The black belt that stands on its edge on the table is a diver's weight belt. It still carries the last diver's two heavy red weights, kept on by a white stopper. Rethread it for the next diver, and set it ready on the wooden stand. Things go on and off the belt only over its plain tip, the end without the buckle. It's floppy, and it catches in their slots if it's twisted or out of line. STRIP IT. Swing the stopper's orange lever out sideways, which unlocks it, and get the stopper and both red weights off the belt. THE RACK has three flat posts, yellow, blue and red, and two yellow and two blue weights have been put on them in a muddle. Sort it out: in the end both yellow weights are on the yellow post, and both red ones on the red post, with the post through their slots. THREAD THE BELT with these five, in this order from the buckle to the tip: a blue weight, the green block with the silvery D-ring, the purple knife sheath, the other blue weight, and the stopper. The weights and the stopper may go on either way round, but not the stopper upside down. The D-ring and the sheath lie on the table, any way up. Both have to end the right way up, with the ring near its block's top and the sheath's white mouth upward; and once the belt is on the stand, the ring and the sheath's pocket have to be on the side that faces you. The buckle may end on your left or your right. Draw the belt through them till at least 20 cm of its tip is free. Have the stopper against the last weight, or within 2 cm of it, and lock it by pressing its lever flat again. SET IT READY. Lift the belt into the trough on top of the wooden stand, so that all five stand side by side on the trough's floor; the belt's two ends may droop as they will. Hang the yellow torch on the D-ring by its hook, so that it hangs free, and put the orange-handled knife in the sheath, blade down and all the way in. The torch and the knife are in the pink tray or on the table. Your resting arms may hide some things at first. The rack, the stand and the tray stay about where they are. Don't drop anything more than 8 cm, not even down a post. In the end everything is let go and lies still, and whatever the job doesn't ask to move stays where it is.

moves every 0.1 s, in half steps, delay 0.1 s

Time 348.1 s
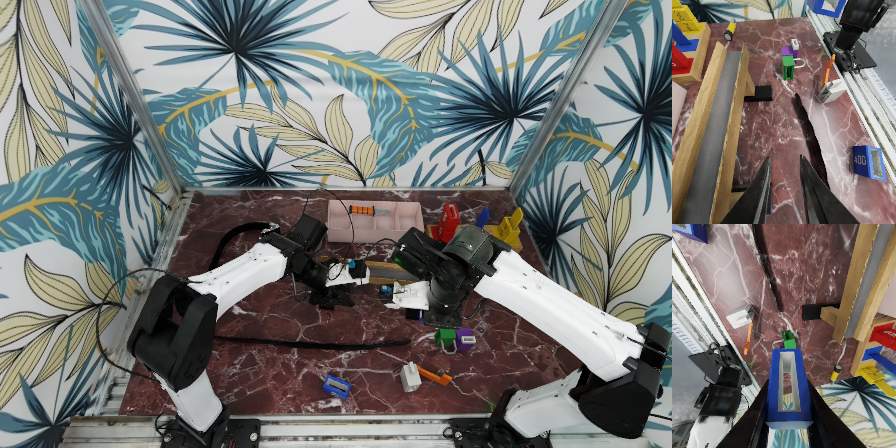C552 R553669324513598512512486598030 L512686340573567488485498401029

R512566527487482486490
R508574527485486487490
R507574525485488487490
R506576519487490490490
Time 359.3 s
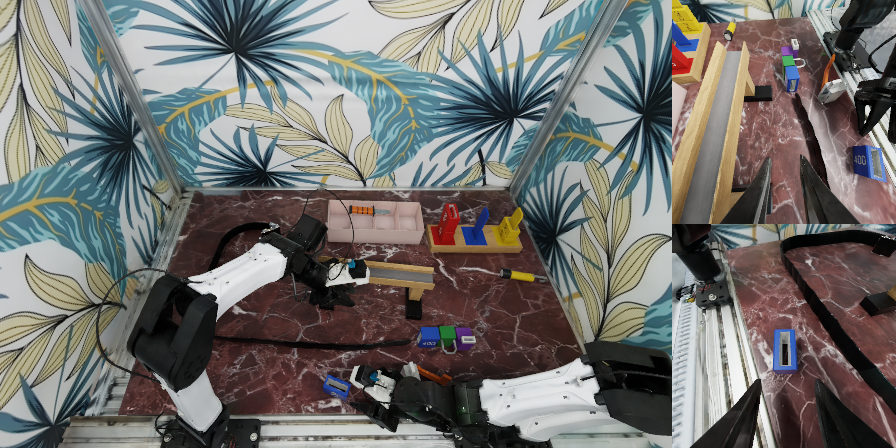C552 R513705296425558530538500593052 L512686340573567488485498401029

hold
R488510503
R476518506
R467524510501498502500
R463512510501498506500
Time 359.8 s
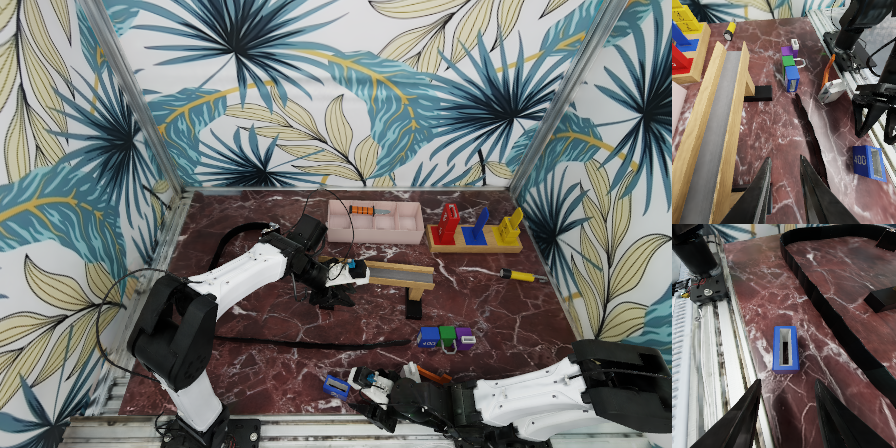C552 R512709296426561530538499593052 L512686340573567488485498401029

R457494512501498513500
R460482509501498513500
R462482508503496512500
R465486509501496508500
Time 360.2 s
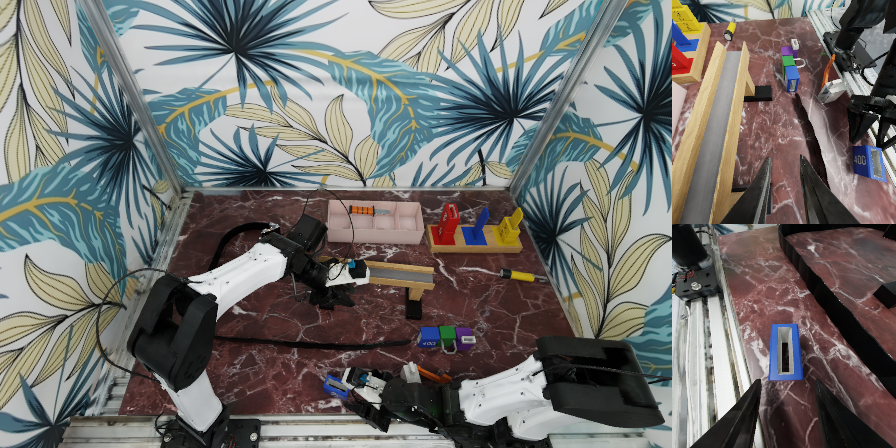C552 R509711297426560531538500592052 L512686340573567488485498401029

R469494509502496505500
R469496509
R468498507502496504500
R474494505
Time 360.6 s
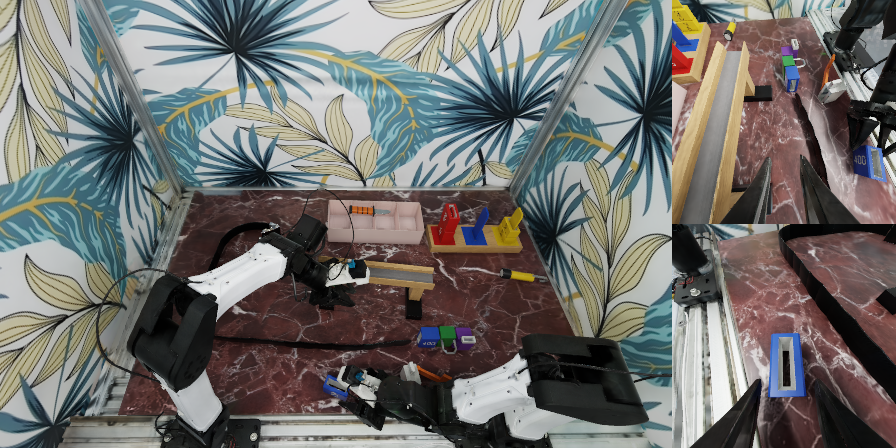C552 R507713298426559531538500592052 L512686340573567488485498401029

R478490505
R484490503
R486492504
R486492504
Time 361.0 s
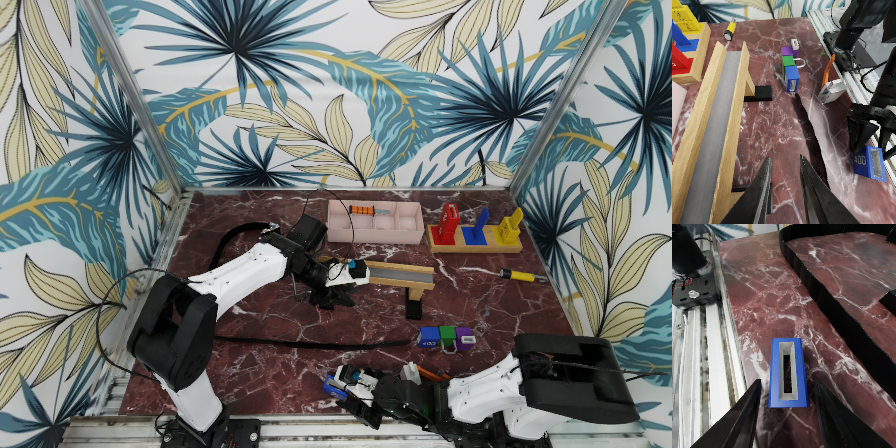C552 R505713299425559531538501592052 L512686340573567488485498401029

R488492503
R490494502501496502460
R494498501501498502460
R497502499500498500467
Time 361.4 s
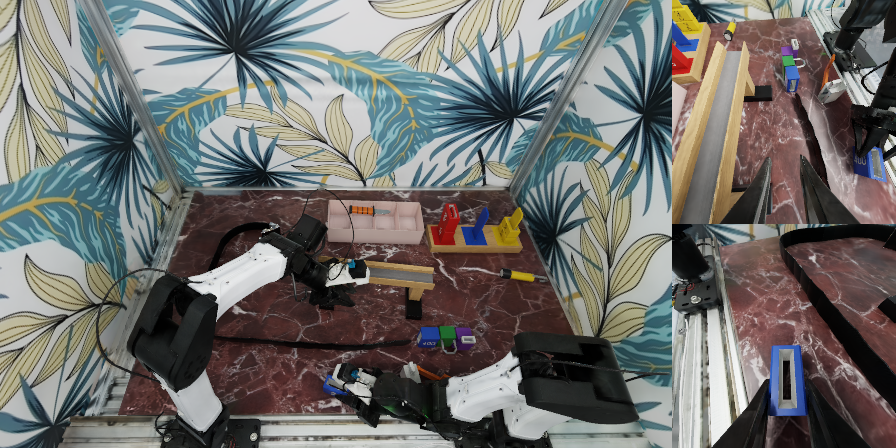C552 R504712299424558530537500593030 L512686340573567488485498401029

R498502501500500500472
R500502500500500500472
R500502500500500500472
hold
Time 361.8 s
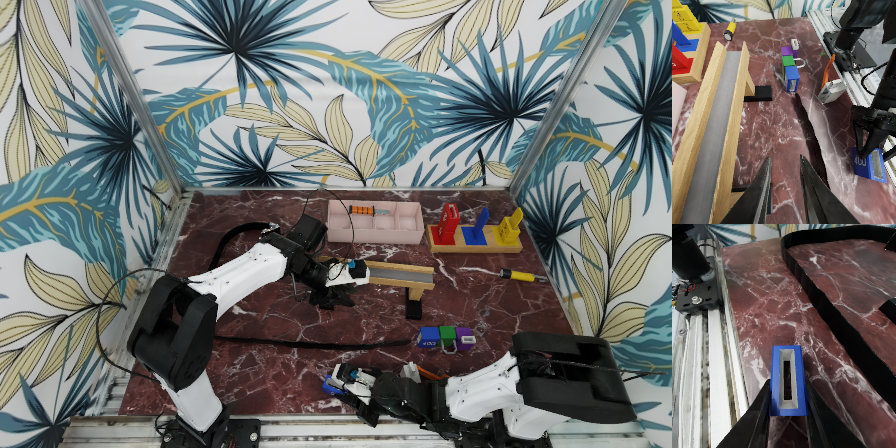C552 R504712299424557530537500593030 L512686340573567488485498401029

hold
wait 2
R502476499
R502450499
R504416500
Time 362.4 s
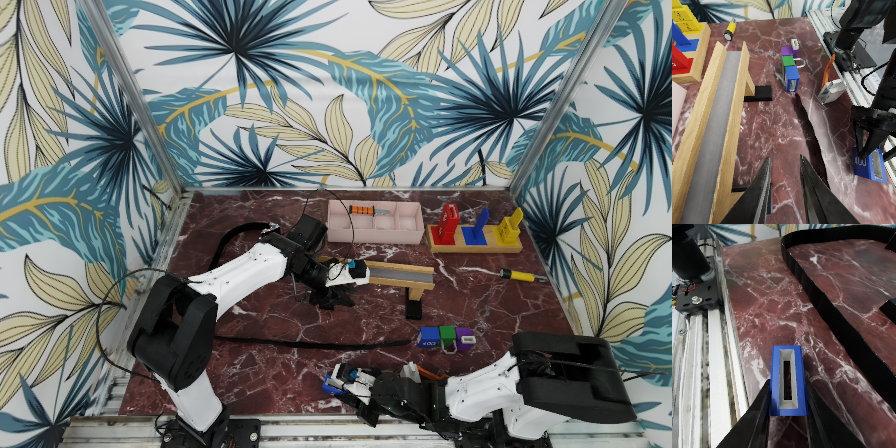C552 R505711299425560529536500593030 L512686340573567488485498401029

R499384503500502504490
R500362509492512512490
R511358515483522516490
R532382519472532517490
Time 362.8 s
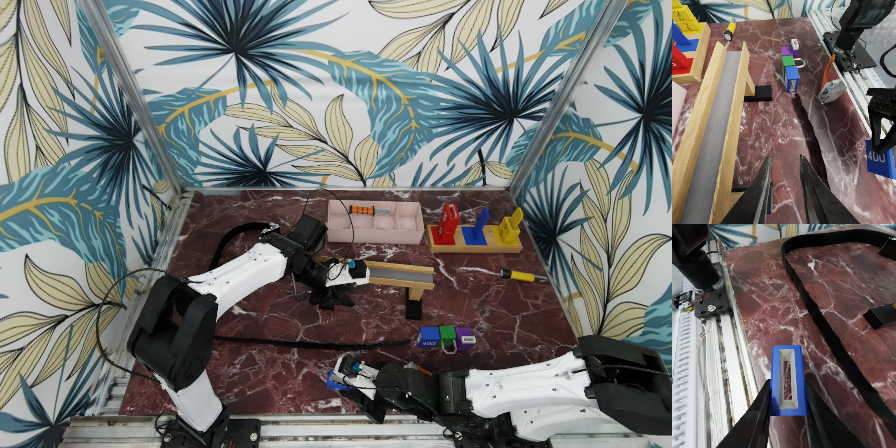C552 R506699299427562529538501593030 L512686340573567488485498401029

R549406522467540515490
R556424523462542512490
R555426522461544515490
R550426524461546520490
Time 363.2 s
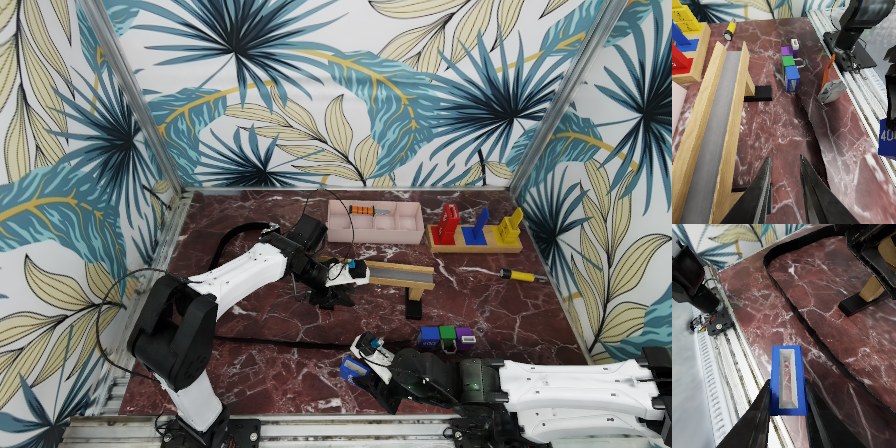C552 R516688302433567532555517582030 L512686340573567488485498401029

R547428523462546523490
R546438521463544525490
R546448521463544525490
R546452519463544525490
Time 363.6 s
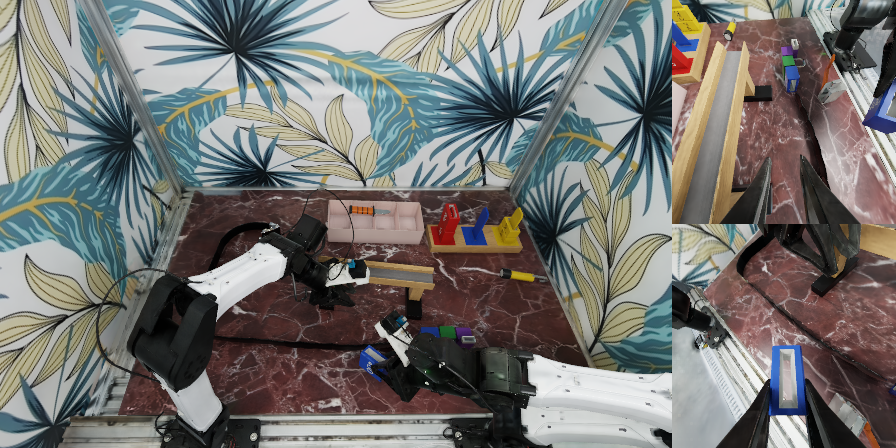C552 R526685305438571533571532562030 L512686340573567488485498401029

R544454520463544525490
R541452519464542527490
R541452519466542528490
R540452517468540527490
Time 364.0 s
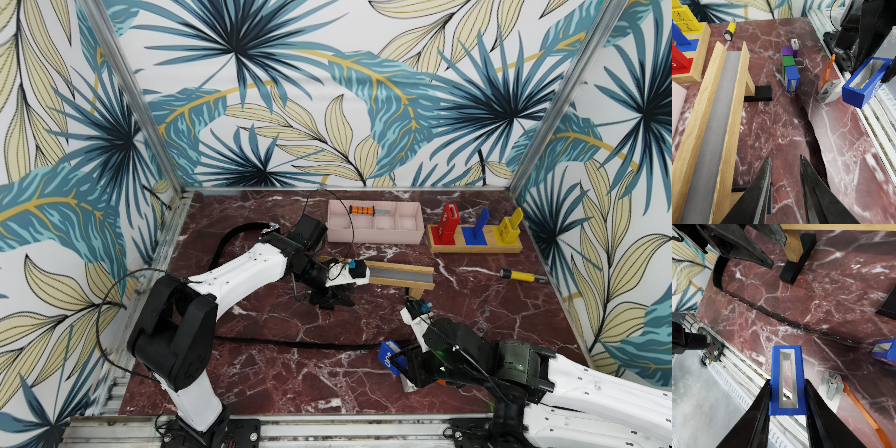C552 R536685309444576533582545536030 L512686340573567488485498401029

R540454515468538527490
R540454515467538525490
R539456514467536525490
R538458512469534524490
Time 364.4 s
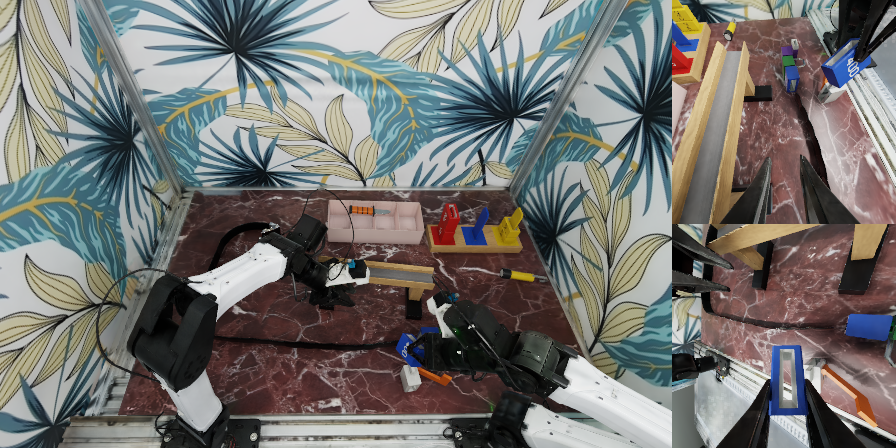C552 R545684313449580531585552505030 L512686340573567488485498401029

R537460510469532524490
R536462508471532524490
R536462506471530524490
R536466506470528522490
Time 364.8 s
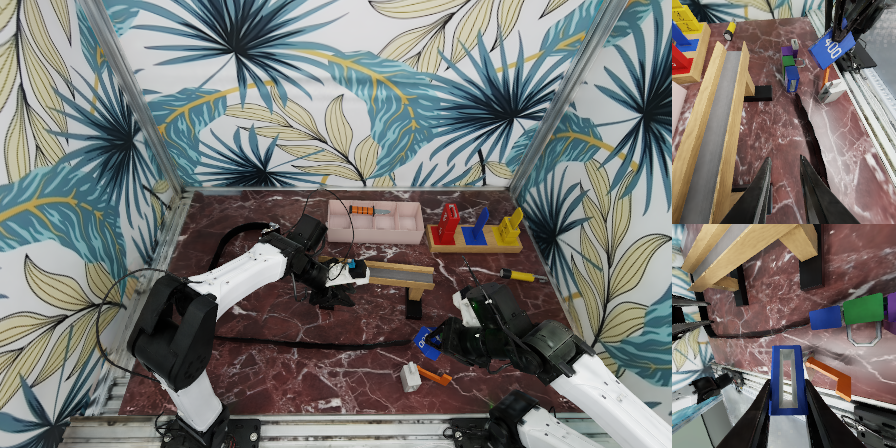C552 R555683316451582529579556475030 L512686340573567488485498401029

R536468506470526522490
R533470505472524521490
R531472502472522521490
R530472500471522519490
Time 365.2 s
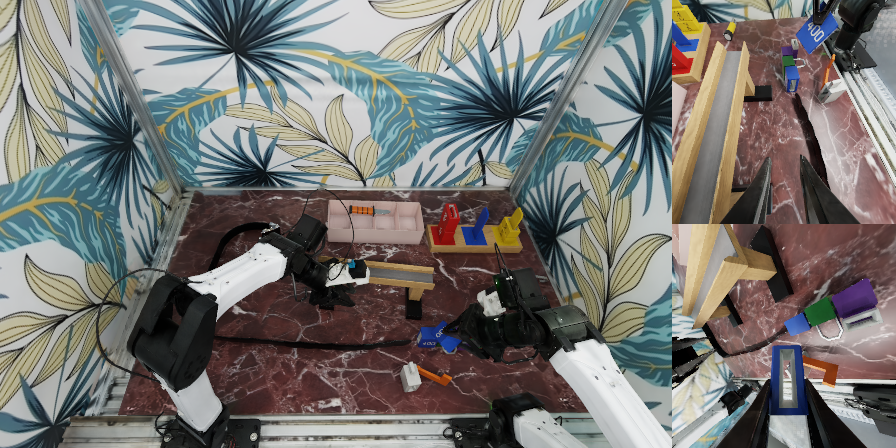C552 R563683319453585524569553451030 L512686340573567488485498401029

R532472499471522519490
R531472502471524519490
R532474499469524520490
R531476497469526520490
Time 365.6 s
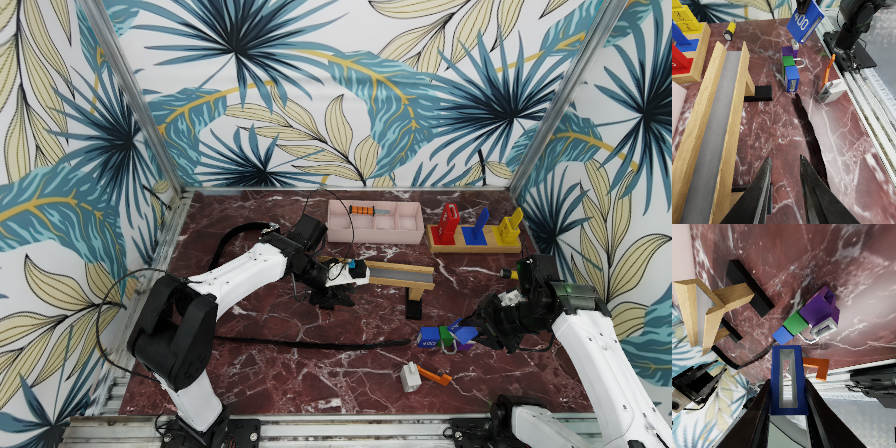C552 R573683322453587518555545430030 L512686340573567488485498401029

R531476495468526521490
R529476496468528521490
R529476496466530522490
R526474495465532520490
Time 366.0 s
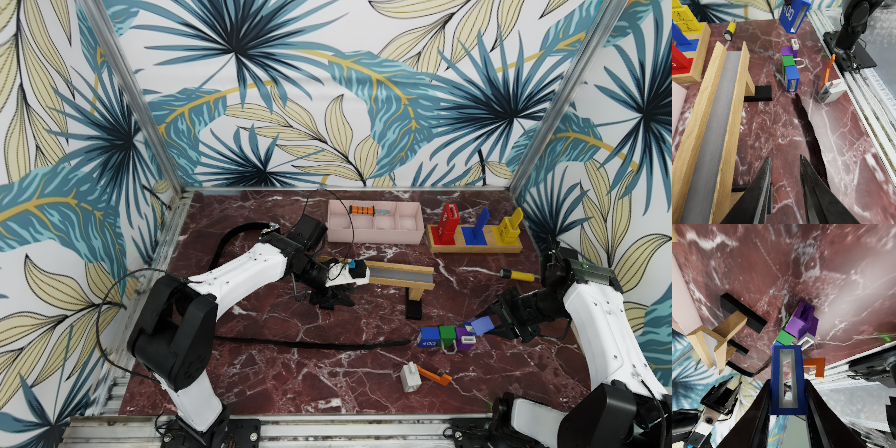C552 R584683327452587512537533413030 L512686340573567488485498401029

R527474492463532521490
R526488491461534520490
R527500488459536520490
R521526484458534519490
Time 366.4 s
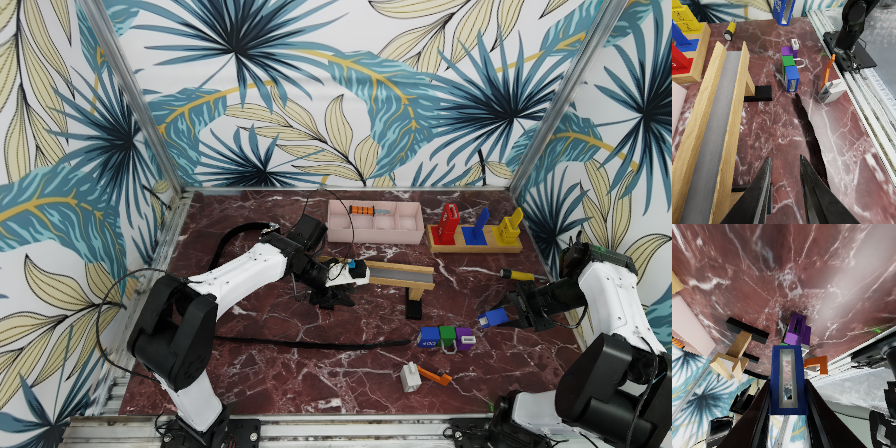C552 R591684330450586509522523405030 L512686340573567488485498401029

R519540483460532518490
R511538484469524514490
R504542483475520513490
R493540479477516512490
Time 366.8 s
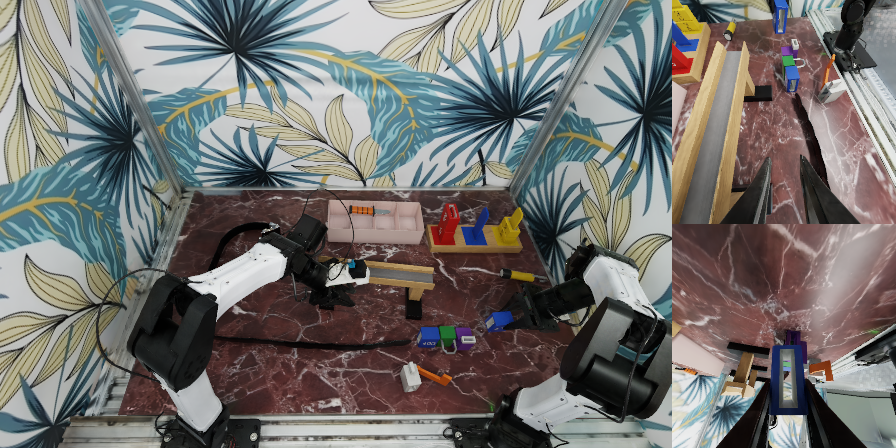C552 R598692331447585504507510401030 L512686340573567488485498401029

R488538477479514512490
R486530478481510513490
R481520478483508512490
R478514475485506511490
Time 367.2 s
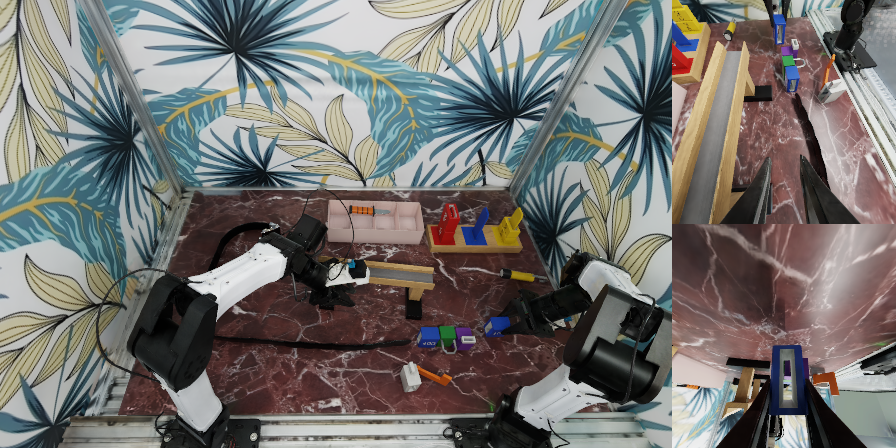C552 R600701332447585503503505400030 L512686340573567488485498401029

R475508472486506513490
R472506471486506513490
R472504471486504513490
R472504471486504513490
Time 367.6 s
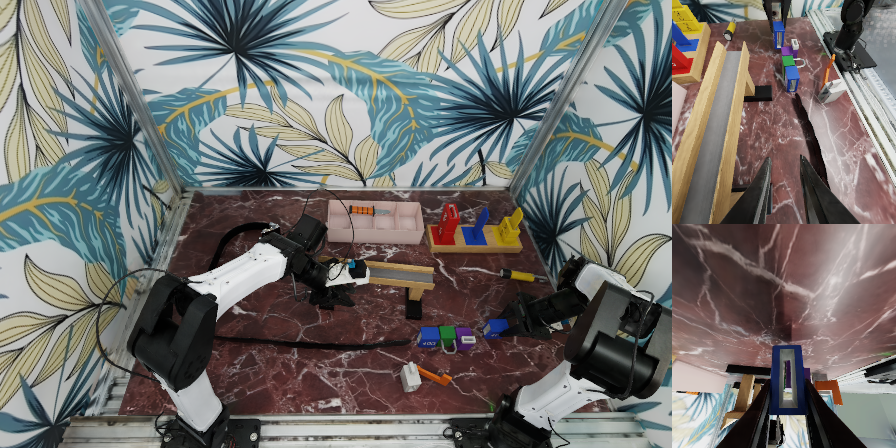C552 R600704332448585504502506400030 L512686340573567488485498401029

R470504472486504513490
R470500472484504514490
R470494472484504514490
R470488472484504514490
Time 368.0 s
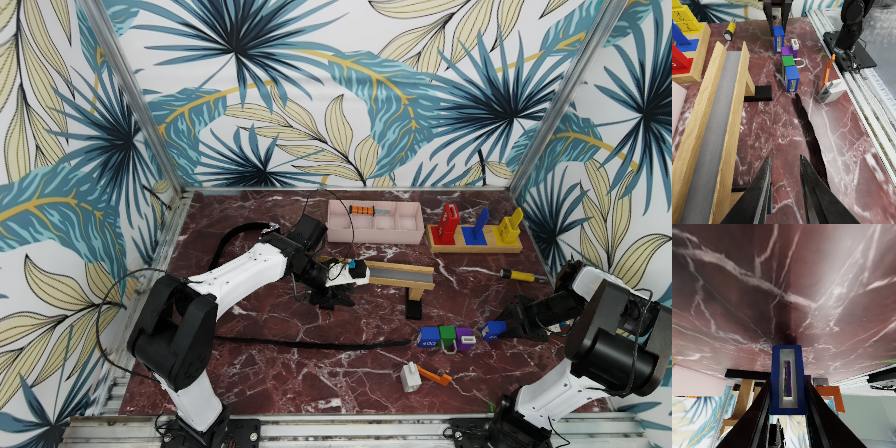C552 R601707332448585504501506400030 L512686340573567488485498401029

R469484470484504514490
R468484468485504515490
R468484468485504515490
R470484467484502514490
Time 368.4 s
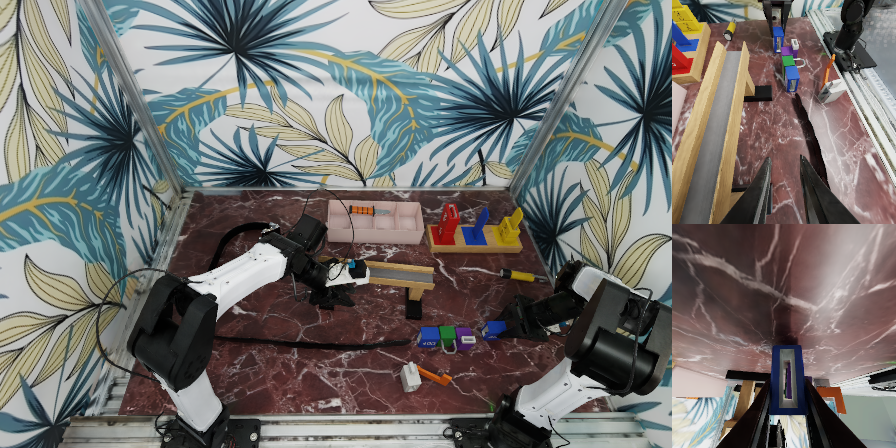C552 R600707332448585504501505400030 L512686340573567488485498401029

R473482473488502512490
R478484479491502510490
R483486486493502510490
R489488490496500506490
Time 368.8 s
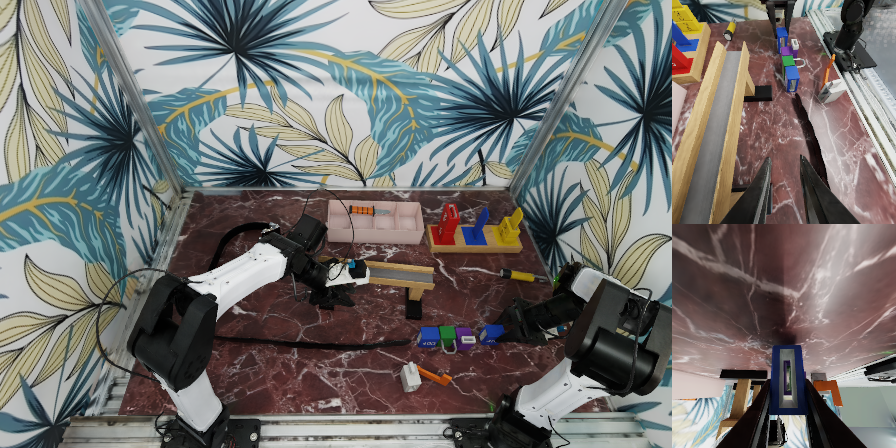C552 R598706329444583500499500400030 L512686340573567488485498401029

R494492496
R498494501
hold
hold
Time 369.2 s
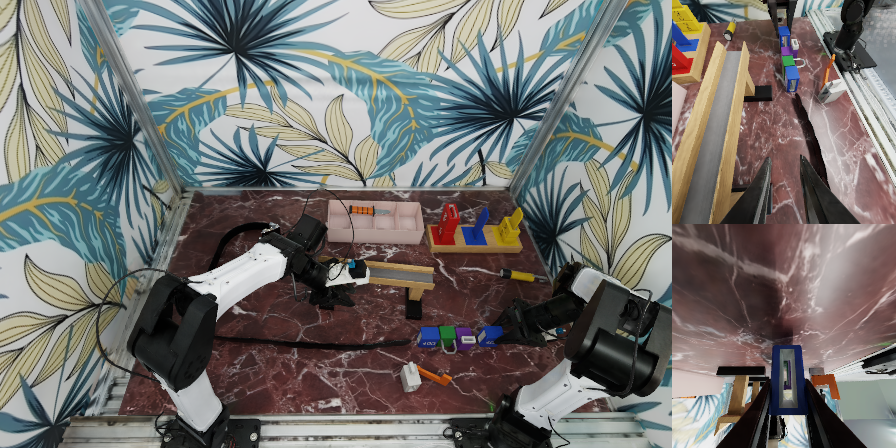C552 R597705328442582499499499400030 L512686340573567488485498401029

R503500503
R503500503
R503500503
R503500503
R503500503
R503500503
R503500503
R493504505
R486508504
R483512505501500497490
R482514504
R481516502
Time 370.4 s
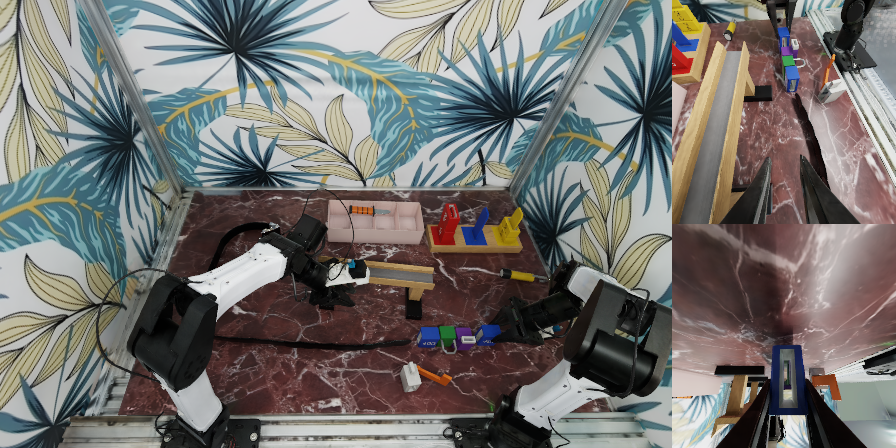C552 R595705329443582499501499400030 L512686340573567488485498401029

R480516500
R480516500
R483514501
R490512502
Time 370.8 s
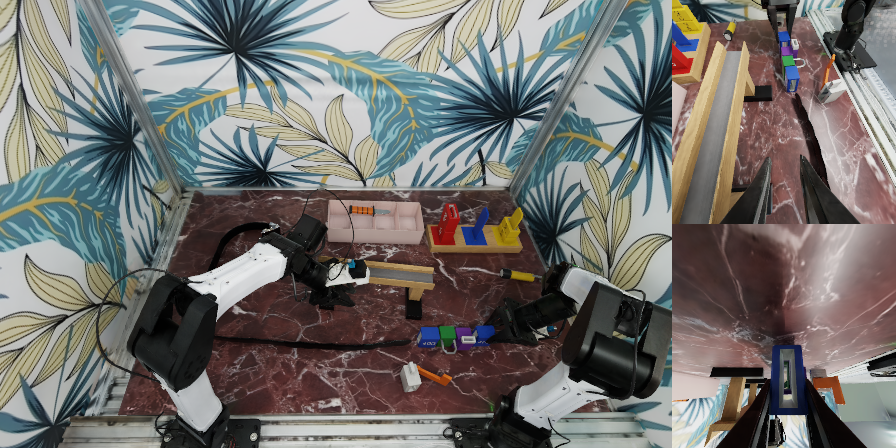C552 R592707329444583498501499400030 L512686340573567488485498401029

R495510502
R498508501
R497508499
R497508499
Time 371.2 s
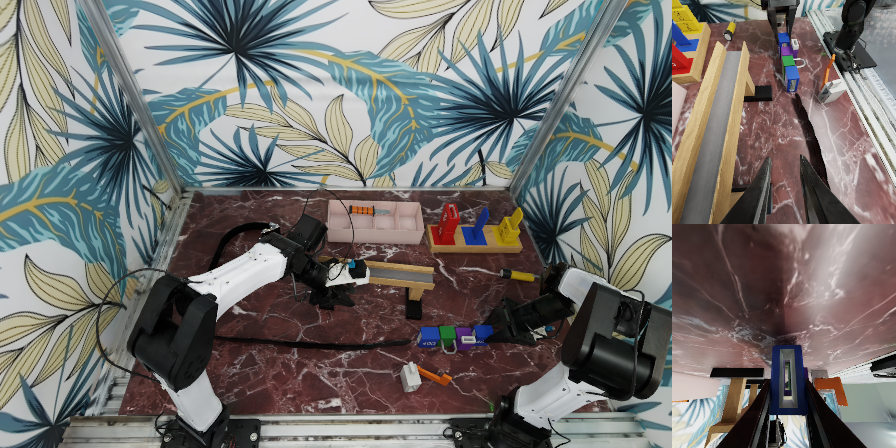C552 R592707329444583499501499400030 L512686340573567488485498401029

R497506499
R498504501
hold
hold
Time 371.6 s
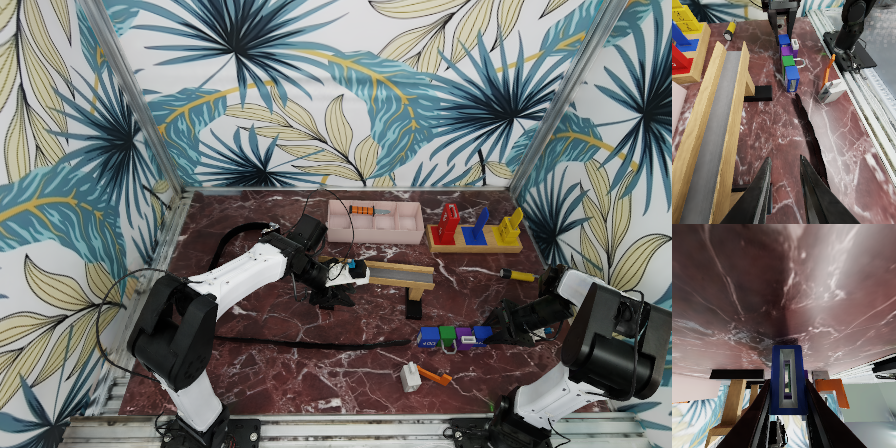C552 R591708329444583500499499400030 L512686340573567488485498401029

hold
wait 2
R499506498
R498512496
R498516496
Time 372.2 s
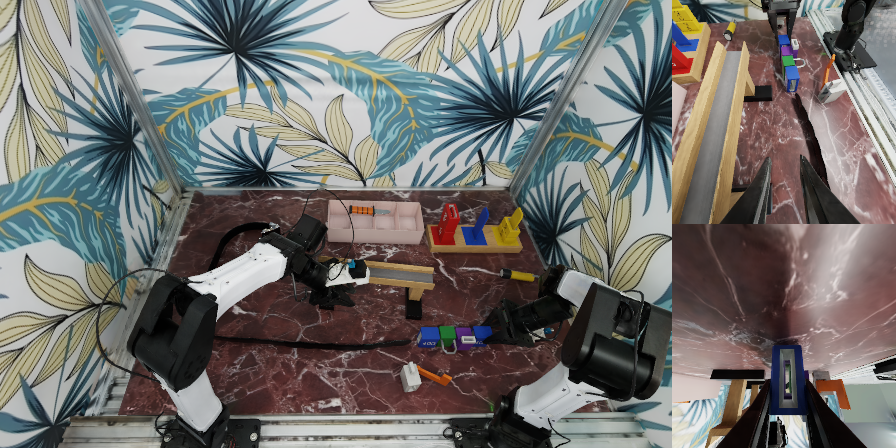C552 R591708329444583500499499400030 L512686340573567488485498401029

R499514498
R503512501501498497490
R507514501500496496490
R507514501499496494490
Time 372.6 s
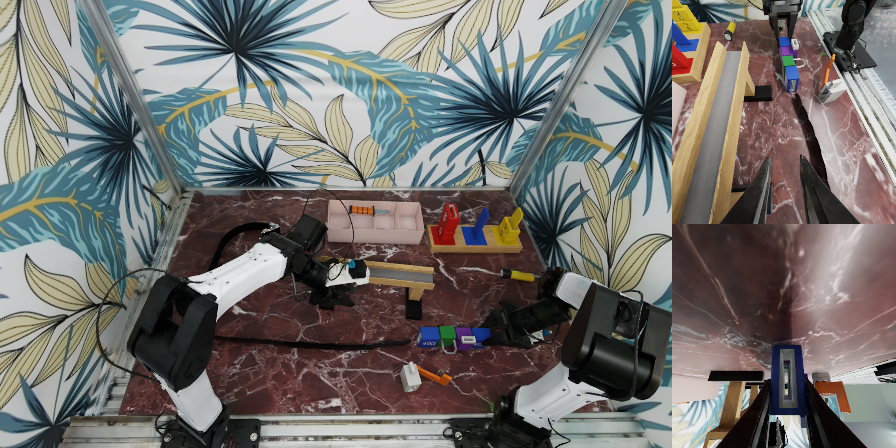C552 R591709329443582500499500400030 L512686340573567488485498401029

R509514500499496494490
R509514500499496494528
R509514500499498494528
R509514500499498494523
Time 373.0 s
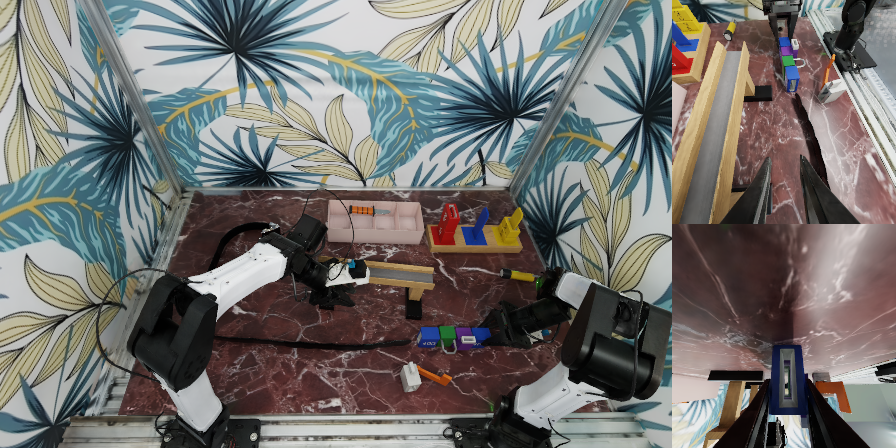C552 R590709329443582500499500400044 L512686340573567488485498401029

R510514498499498494500
R510514498498498495500
R509512496498498495500
R509510496498498495500
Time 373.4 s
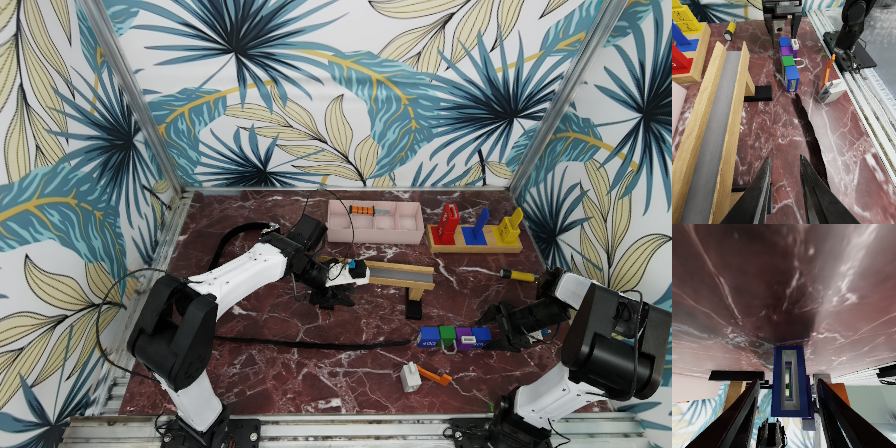C552 R591710329443582501500501400056 L512686340573567488485498401029

R507508495
R503506497
R501504497
hold
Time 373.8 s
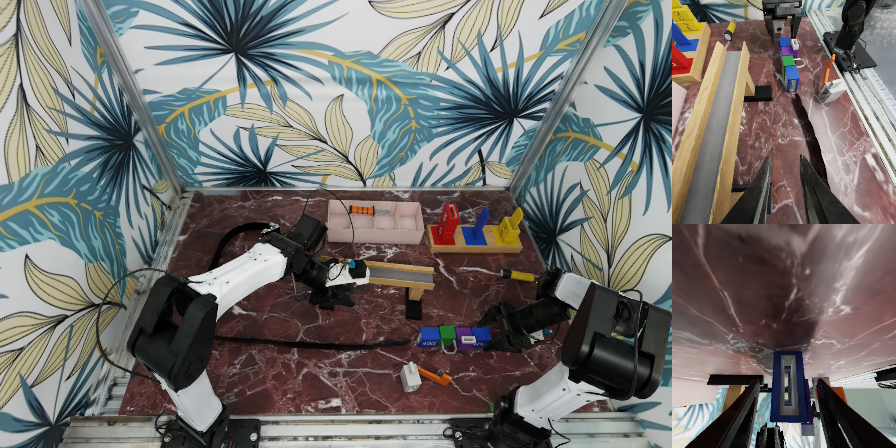C552 R592711329445584500500500400056 L512686340573567488485498401029

hold
R513476501
R529454500
R535426504504500500500
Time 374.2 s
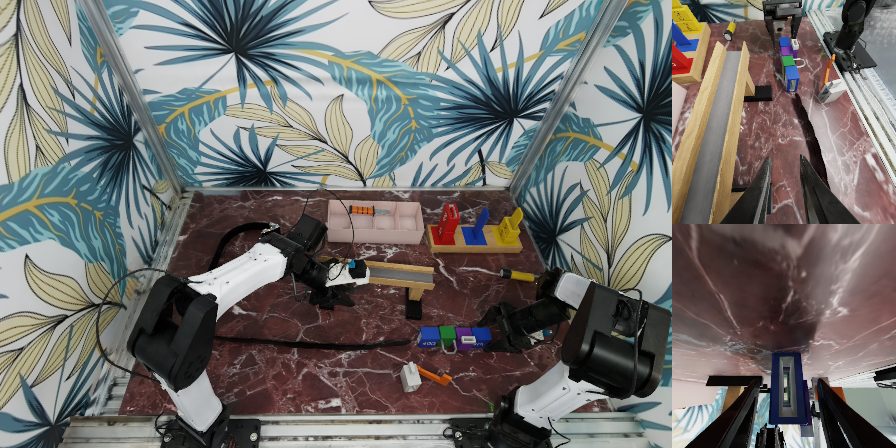C552 R592710329445584499500499400056 L512686340573567488485498401029

R532408508511498500500
R519410503511496500500
R507402497515496500500
R502398495518496501500
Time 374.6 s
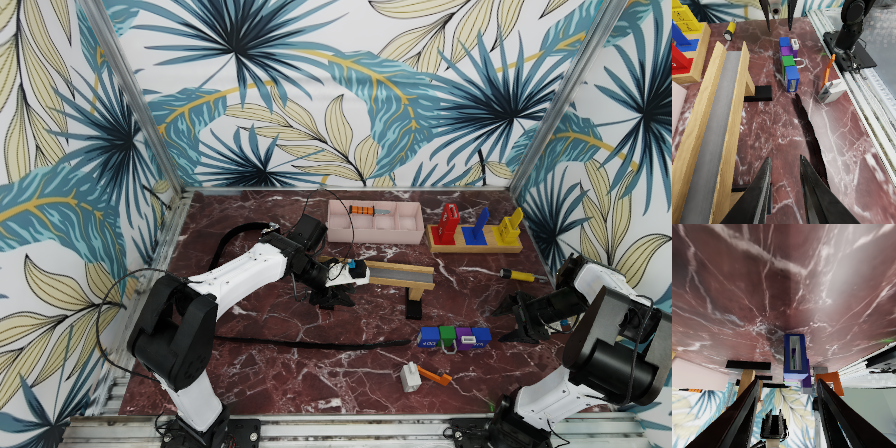C552 R598699331447584504499504400056 L512686340573567488485498401029

R498392495520496500500
R494416496516498502500
R482416493518492501500
R472414486519488498500
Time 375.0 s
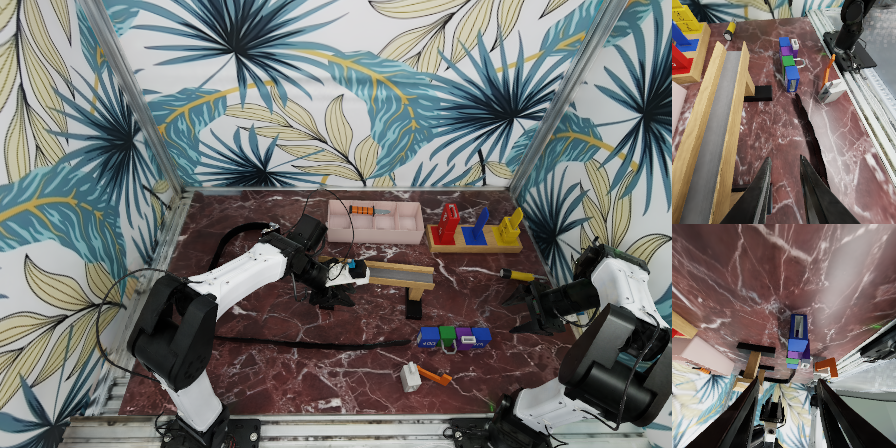C552 R599687331448585510501512401056 L512686340573567488485498401029

R471408489523486497500
R456432489516474493500
R441466489509464490500
R436496489501456487500 L495514485502494504506
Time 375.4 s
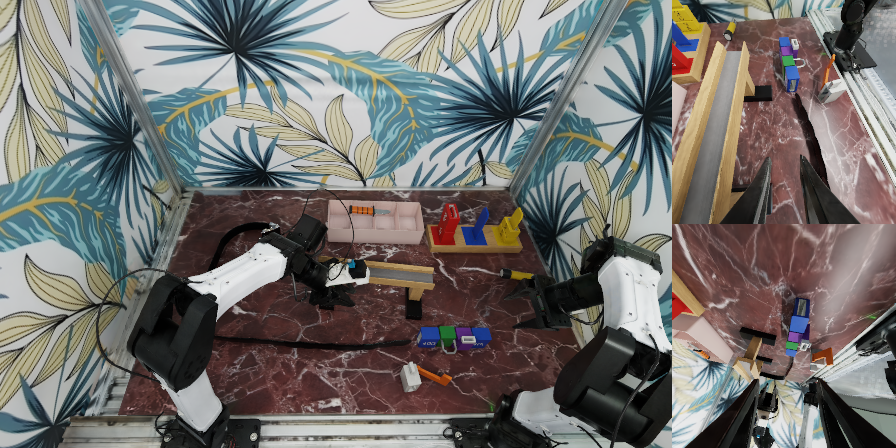C552 R595677330451586512510519402056 L512686340573567488485498401029

R444508487500456480500 L491528469501490506506
R452514486501458478500 L485542450502486510500
R455518487505458476500 L485542450505482511500
R460518489509460476500 L487540455508478509500
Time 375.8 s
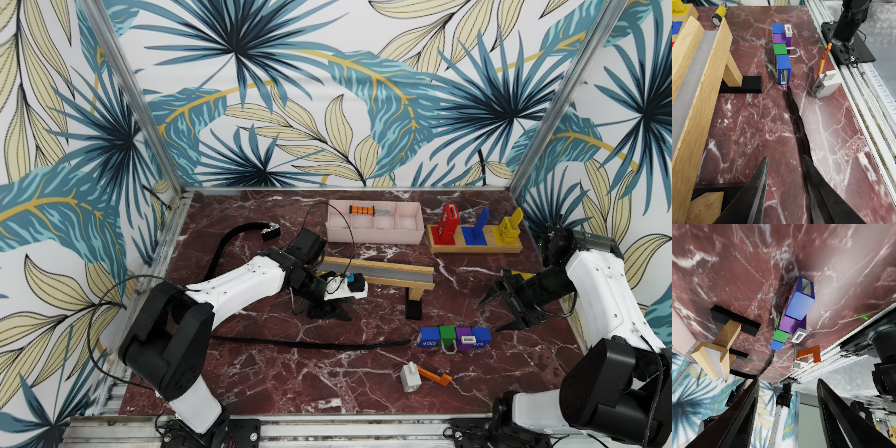C552 R582680327457590495541514410056 L510693331570571488489495401035

R461518491509460476500 L488542462509476511500
R464518492511460475500 L489538470508476509500
R463516495514460476500 L492532477510476509500
R464516492516462478500 L496516495511480504500
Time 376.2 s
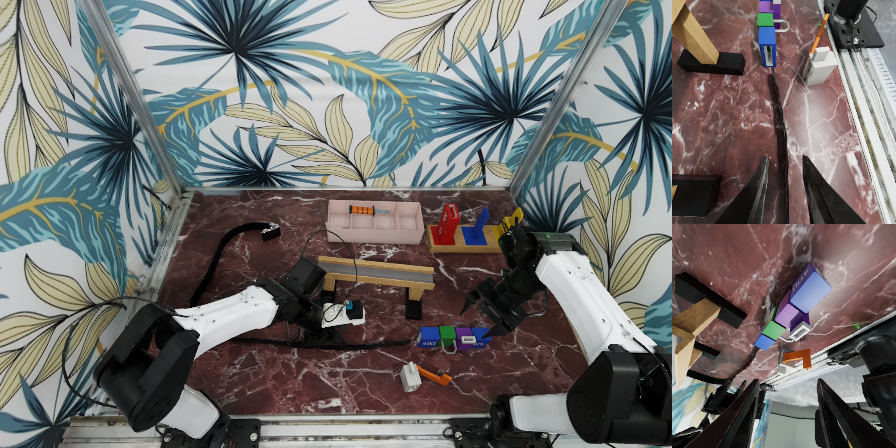C552 R575683324468594487562510422056 L508700322566575493495495400035

R464514492519462479500 L500504509510486502500
R464512492522462480500 L503494521508490499500
R464512494522462481500 L501494517508492499500
R464510492525462482500 L501494513506494499500
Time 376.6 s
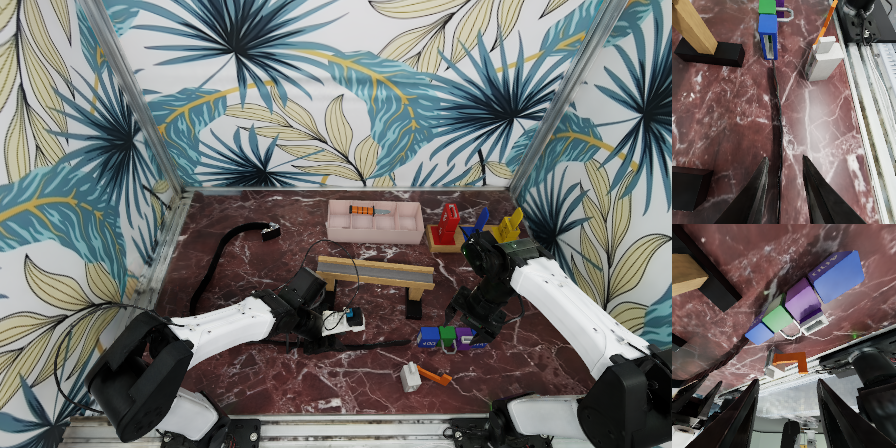C552 R567686321481597485580507441056 L507702321565576497500496400035

R462510493526462484500 L500496511506494499500
R462508493528462485500 L500496509
R460506494529464487500 L500498504
R459504492530464489500
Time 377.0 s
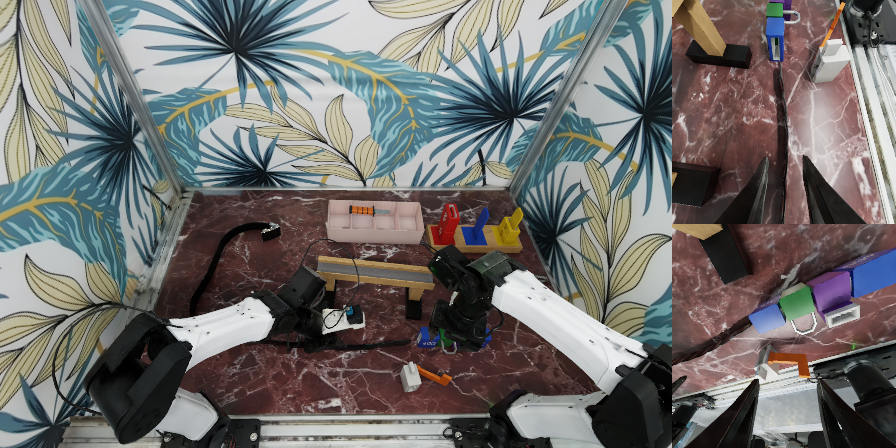C552 R560689316493599490593503464056 L507702323565576501503499400035

R458502490532464493500
R458502488533464494500
R460500489531466497500
R471496500526478499500
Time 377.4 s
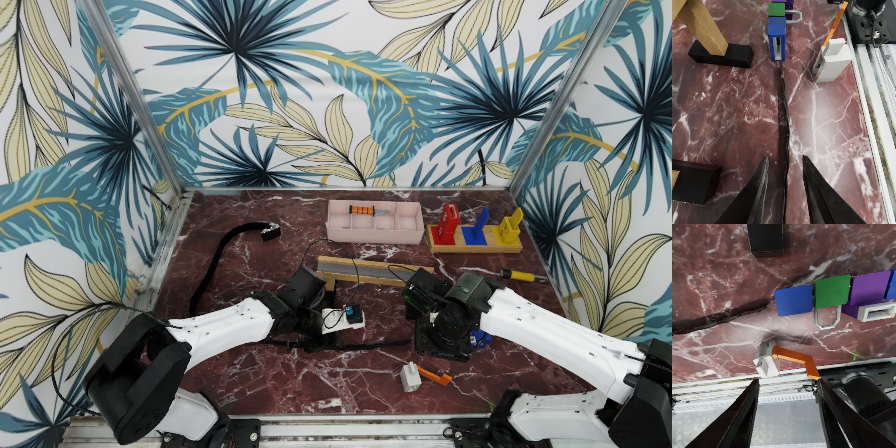C552 R552691310501600501600500492056 L507702323565576502504499400035

R475494502525482502479
R476492500524484505479
R474492496522482506488
R475492498520486506500
